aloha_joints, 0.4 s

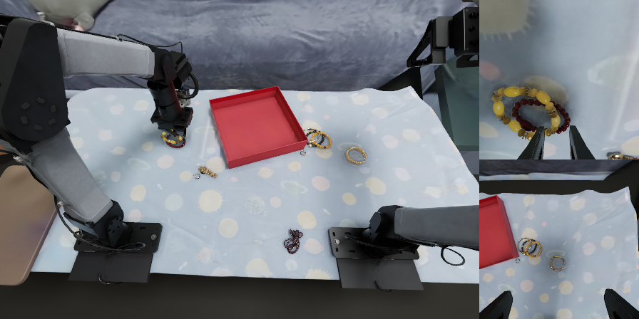R joints -12 76 98 -84 -7 -12, 272 -346 311, 48 2 -88, 2 -100 -1, 92. L joints -19 106 70 -55 0 -12, 301 206 36, -3 1 -100, -12 -99 -1, 27. Camera -80 9 548, 50 1 -87, 2 -100 0
[-0.333, 1.846, 1.213, -0.965, -0.001, -0.210, 0.29, -0.210, 1.325, 1.711, -1.468, -0.118, -0.201, 1.00]

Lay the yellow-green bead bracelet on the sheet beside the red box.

[-0.333, 1.865, 1.187, -0.924, -0.001, -0.196, 0.30, -0.210, 1.325, 1.711, -1.468, -0.118, -0.201, 1.00]
